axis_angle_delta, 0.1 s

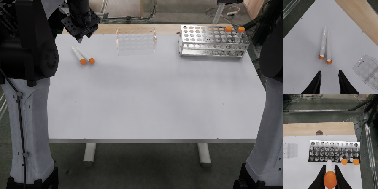R 538 -245 224, 57 -2 -82, -3 -100 1, 19. L 505 209 116, 27 19 -94, 67 -74 4, 35. Camera -60 9 559, 59 0 -81, 0 -100 0

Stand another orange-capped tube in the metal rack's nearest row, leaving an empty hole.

right position: -0.5 -0.8 -0.8; rotation: -0.07 0.93 -0.37 2.9; gripper: 0.0
left position: 0.0 0.7 -2.1; rotation: 0.72 0.68 0.15 3.3; gripper: 3.6
